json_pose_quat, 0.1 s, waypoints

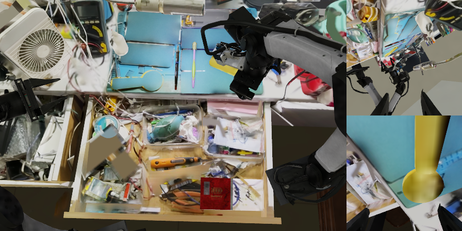R 286 -237 49, -1 0 -100, 64 -77 -1, 92. L 386 238 173, 24 -87 -43, 88 0 47, 41. Camera -1 2 863, 31 -1 -95, -32 -94 -9
{"right": {"position": [0.286, -0.237, 0.049], "rotation": [0.002, -0.940, -0.342, 0.004], "gripper": 0.092}, "left": {"position": [0.386, 0.238, 0.173], "rotation": [0.495, 0.679, 0.506, -0.195], "gripper": 0.041}}

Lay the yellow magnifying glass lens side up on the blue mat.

{"right": {"position": [0.333, -0.251, 0.044], "rotation": [-0.003, -0.937, -0.348, -0.025]}, "left": {"position": [0.386, 0.237, 0.183], "rotation": [0.509, 0.673, 0.500, -0.194]}}
